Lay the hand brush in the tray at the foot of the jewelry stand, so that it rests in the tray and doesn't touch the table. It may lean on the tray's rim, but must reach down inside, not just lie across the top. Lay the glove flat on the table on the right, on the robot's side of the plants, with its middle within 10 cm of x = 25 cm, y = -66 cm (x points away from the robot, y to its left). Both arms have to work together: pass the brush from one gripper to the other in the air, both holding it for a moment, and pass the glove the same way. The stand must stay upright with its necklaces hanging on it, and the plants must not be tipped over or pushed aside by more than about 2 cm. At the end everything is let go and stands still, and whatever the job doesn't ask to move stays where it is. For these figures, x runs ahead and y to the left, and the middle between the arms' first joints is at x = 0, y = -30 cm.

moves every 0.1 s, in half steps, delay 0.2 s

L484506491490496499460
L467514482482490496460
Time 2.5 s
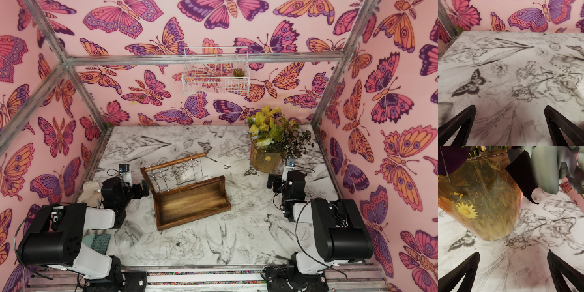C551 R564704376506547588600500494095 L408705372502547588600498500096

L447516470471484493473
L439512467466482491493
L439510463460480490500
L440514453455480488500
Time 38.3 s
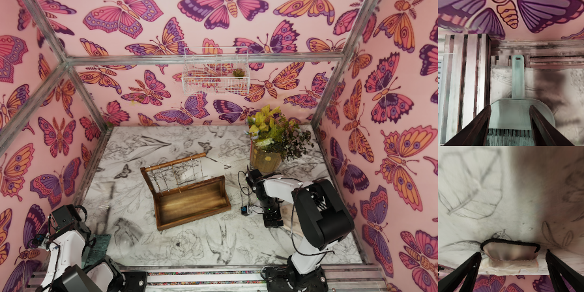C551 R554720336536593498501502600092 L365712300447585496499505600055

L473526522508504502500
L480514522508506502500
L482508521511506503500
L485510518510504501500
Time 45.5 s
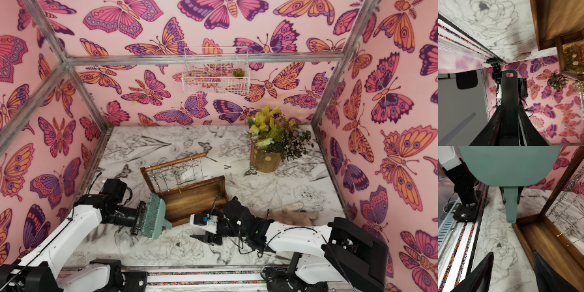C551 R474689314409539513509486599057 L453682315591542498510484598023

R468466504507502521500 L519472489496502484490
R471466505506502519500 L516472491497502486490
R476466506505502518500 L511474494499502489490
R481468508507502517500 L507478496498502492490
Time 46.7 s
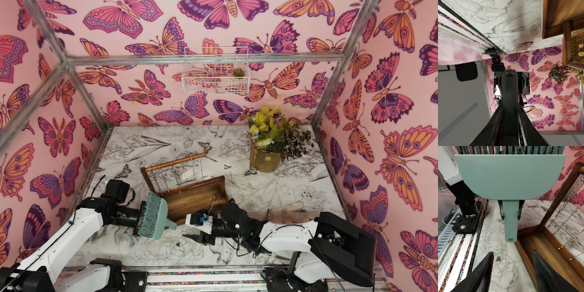C551 R469685313405528514510484598057 L456678314595532496510485598023

R499498503
R499498503
R499498503
hold
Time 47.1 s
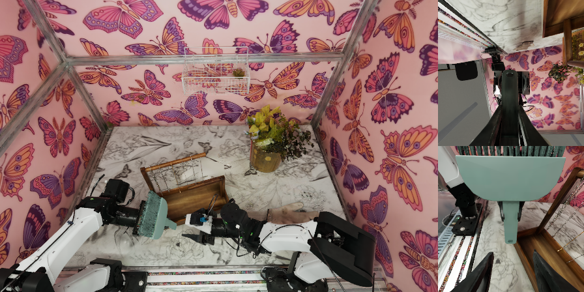C551 R469684313405527514510484598057 L457677314595532495510485598023

hold
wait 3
R479506503
R462508502
R455508504
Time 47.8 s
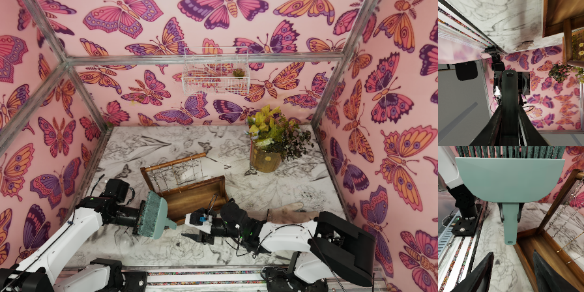C551 R468684314405527514510484598057 L457677314595532495510485598023

R463500500
R469496501501502502500
R473494501
R475498500
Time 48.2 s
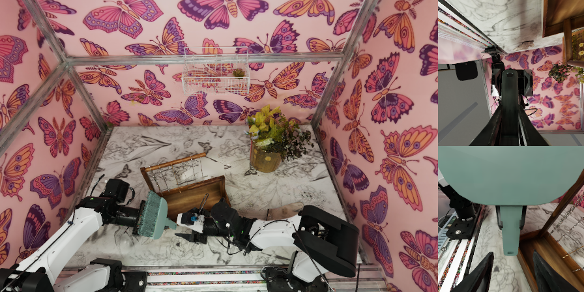C551 R462686314405529513509484598057 L457677314595532495510485598023

R479500500
R481502499
R481500499
R480500497
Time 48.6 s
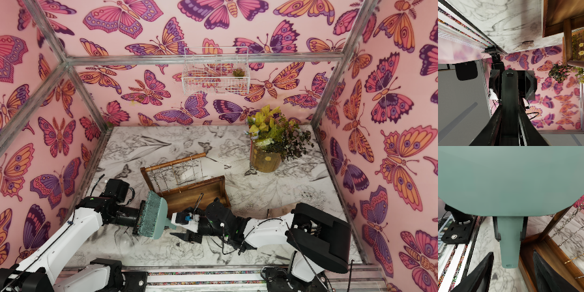C551 R458686315405529514510483598057 L457677314595532495510485598023

R486500496
R491498496498500501460
R496498497499500503460
R498496496499500503463
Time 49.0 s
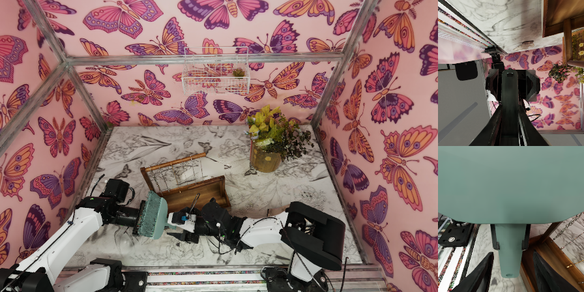C551 R456687315405529514510483598047 L457677314595532495510485598023

R499498498499502503479
R497498499499502503480
R497498499499502503480
hold
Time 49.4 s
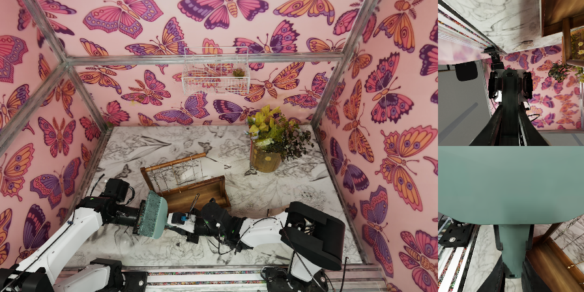C551 R455687315405529514509484598021 L457677314595532496510484598023

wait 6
R500496500
R500496500
R500496500
R500496500
hold
R501496502
R501496502 L499500498500500500527
R501496502 L500500500500500500527
L500500500500500500522
R502504499
R503508496
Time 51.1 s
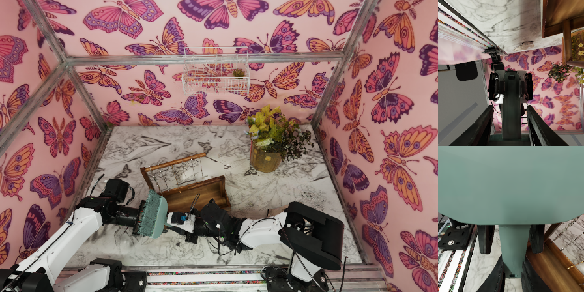C551 R455685315405527516512484598021 L456677314594532496510485598048

R504508495500496496490
R503508496 L471490502500498500500
R504508498 L446478505501494502500
R504508498 L446476502
R504512495492502490490 L444492494498490508500
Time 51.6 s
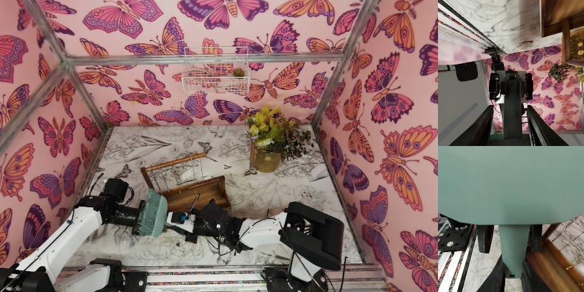C551 R455685315405526516512484598021 L454676315594533498508484598048

R505514493487506484490 L441506491495480516500
R505512497480512481490 L428526505492470523500
R504502498478518480490 L424540512492468527500
R497486504483516486490 L444542506490478524500
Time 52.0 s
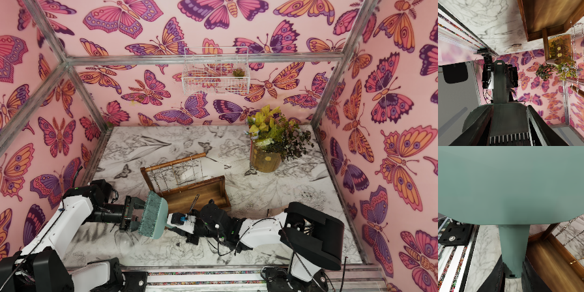C551 R456689314407533515511487599021 L444674319593535509496485599048

R500488504481520486490 L443546508488478525500
R505494504479522482490 L438550516487476523500
R505496502480522484490 L439548518487476523500
R509496500478524480490 L439552513486476521500
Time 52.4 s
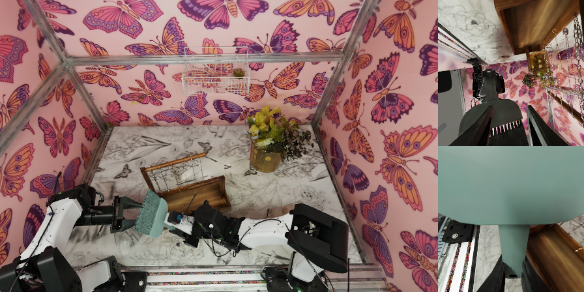C551 R457691313412544517517495598021 L434678322587543524481485597048

R512498498473526476490 L437556510484474520500
R513496495469530472490 L452548504486480517500
R517498493468532470490 L475540496486490512500
R522502490468534467490 L491530491488498507500
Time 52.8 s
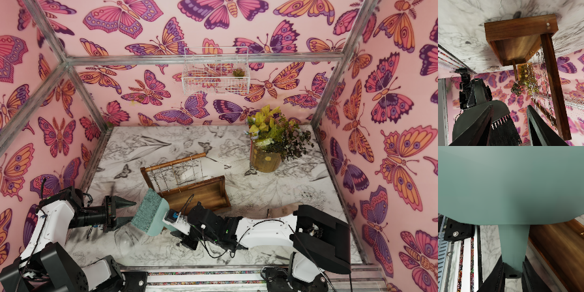C551 R458694312420557519526504596021 L425682326578551535468485593048

R527508492467534465490 L494524489489498504500
R528512494467534461490 L496522489490498503500
R528518494466534459490 L498522488490500503500
R528526494467534456490 L497518490492500502500
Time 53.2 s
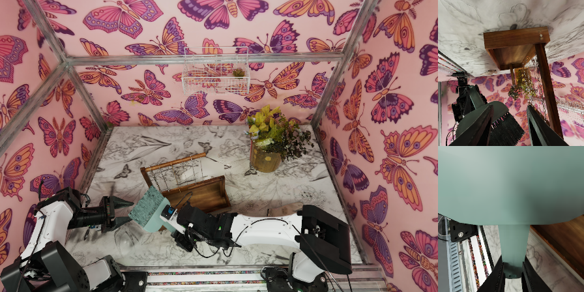C551 R459693310432570519540514591021 L423684327576554537466485593048

R534530491467534456490 L497512495
R535528490467534456490 L498506496
R535522490468534458490
R535520485468534458490
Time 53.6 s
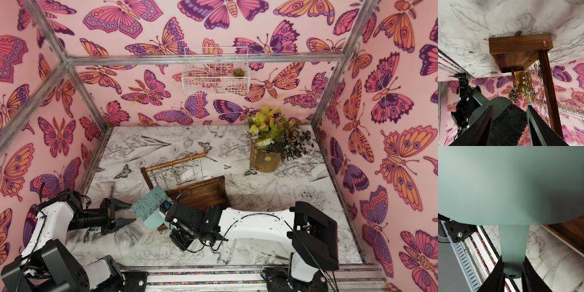C551 R460695310448584515556520581021 L423686325575556535466488593048

R536520483468534458490
R540522478467532456490
R544522476467532456490
R544520476466532455490
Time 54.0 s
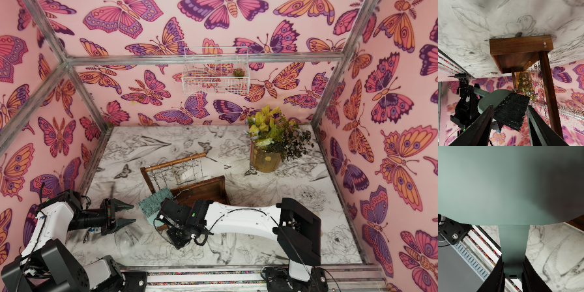C551 R462698309466593508571520568021 L423687325575556535466489593048

R545516478466534455490
R540516485467532456490
R541516496466532455490
R535520513469530456490
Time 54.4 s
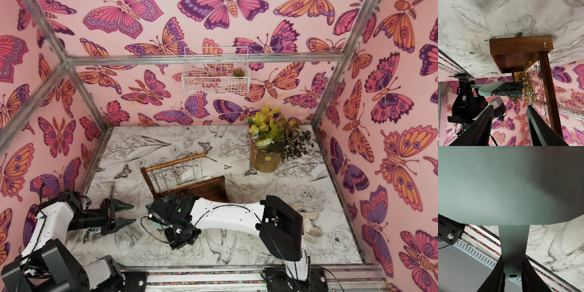C551 R464701305483598496582517554021 L423687325575556535465489593048

R529522523472528456490
R527522529475524463490
R526520527480518468490
R529514520483512473490
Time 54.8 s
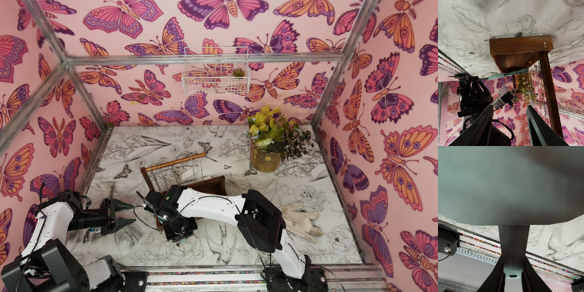C551 R464705310496599485591509540021 L422687325575556535466489593048

R526508513486508478490
R525508509489506481490
R524506507491504484490
R522508506491502484490
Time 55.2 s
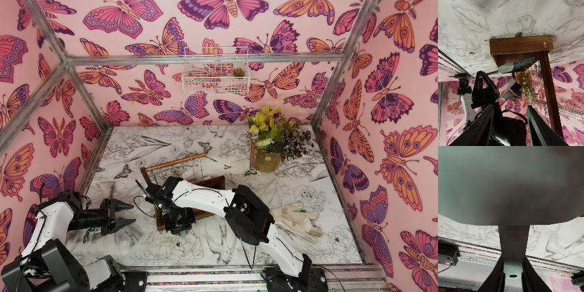C551 R464708315502598479594505533021 L423687325575556535466489593048

R520508507492502486490
R518508508494500485490
R520510507495500487490
R521506505495500487490
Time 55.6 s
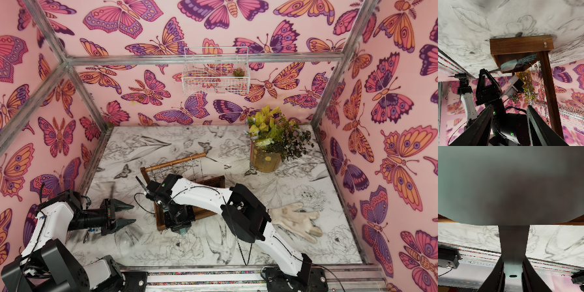C551 R463709317504597477595504531021 L423687325575556534466489593048

R523502501495498487490
R522500499496498489490
R523498496496498489490
R523498496496498489490
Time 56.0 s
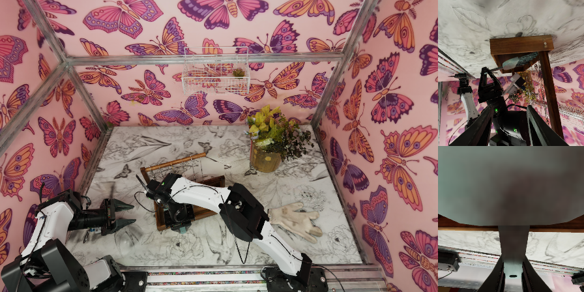C551 R463711318504597477595503530021 L423687325575556534466489593048

R523498496496498489490
R521500497496498489490
R517500498496500493490
R511500499497500495490
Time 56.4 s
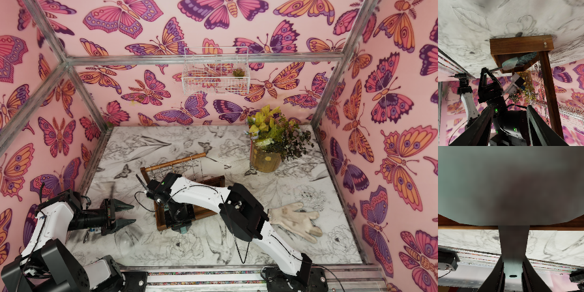C551 R464710318506597476595502531021 L423687325575556534466489593048

R506500499
hold
hold
hold
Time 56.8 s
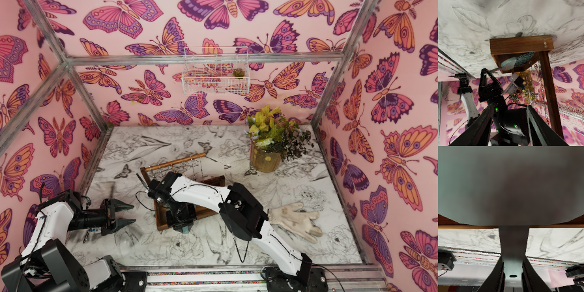C551 R466710318509596474595499531021 L423687325575556534466489593048

hold
R497502499500500500528
R497500499500500500528
R498500501500500500522
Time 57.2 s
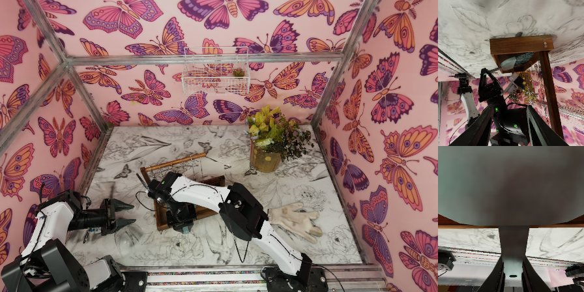C551 R466710318509596474595499531023 L423686325575556534466489593048

hold
hold
hold
R511472478
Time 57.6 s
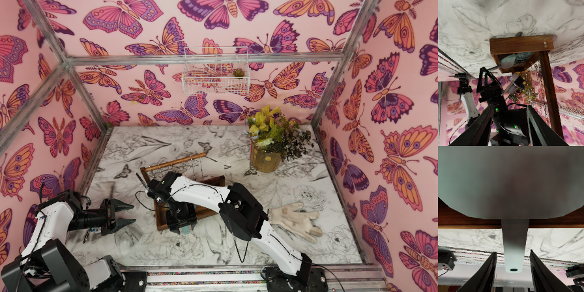C551 R466710318509596474595500531048 L423686325575556535466489593048

R520442457
R533418439
R540394423
R530410442
R518442467
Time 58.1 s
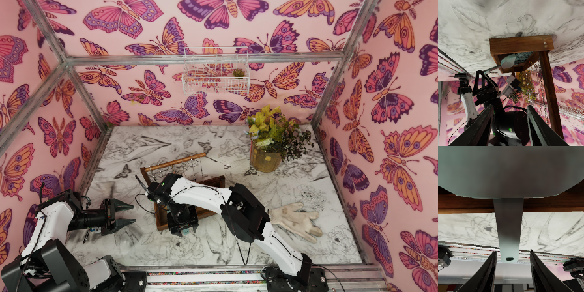C551 R468706313511596474595497532048 L423686325575556535466489593048

R513476486
R510492490
R509494491
R510494492
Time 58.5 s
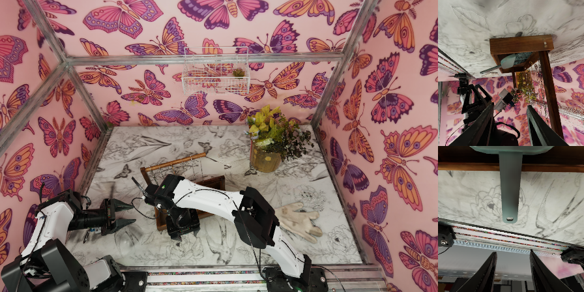C551 R470697308509596475594499533048 L423686325575556535466489593048

R506492494
R503488496
R499486498
R499488498
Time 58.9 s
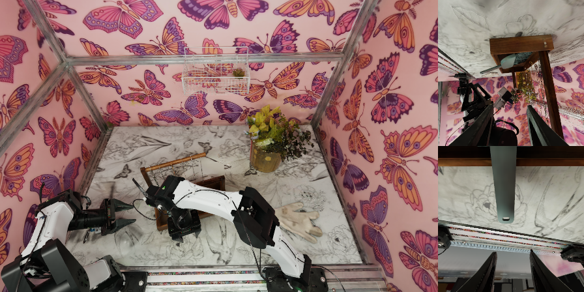C551 R471698308511596474595497531048 L423686325575556535466489593048

R500494500
hold
hold
hold
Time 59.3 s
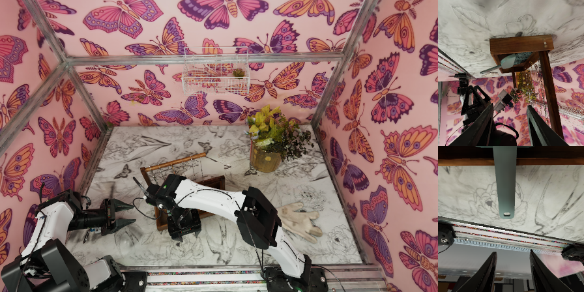C551 R471696307509596474595499531048 L423686325575556535466489593048

hold
hold
hold
hold
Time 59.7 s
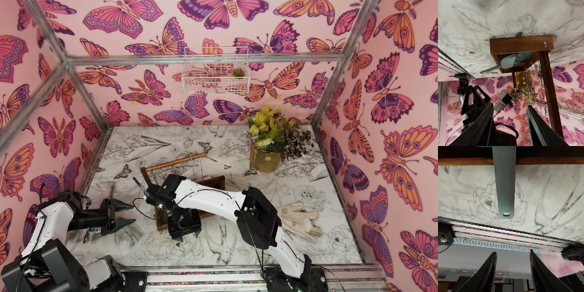C551 R471696307509596474595499531048 L423686325575556535466489593048

hold
hold
hold
hold
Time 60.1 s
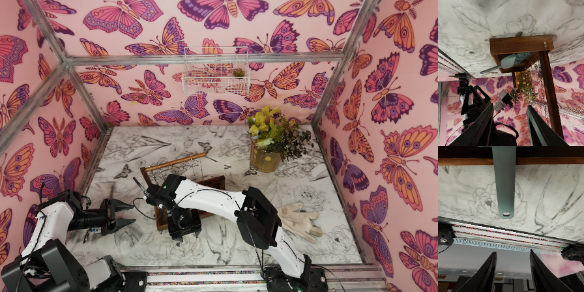C551 R471696307509596474595499531048 L423686325575556535466489593048

hold
hold
hold
hold
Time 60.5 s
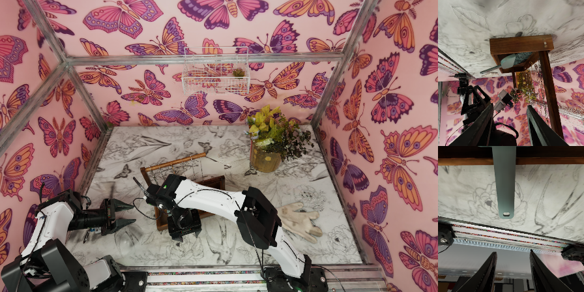C551 R471696307509596474595499531048 L423686325575556535466489593048

done
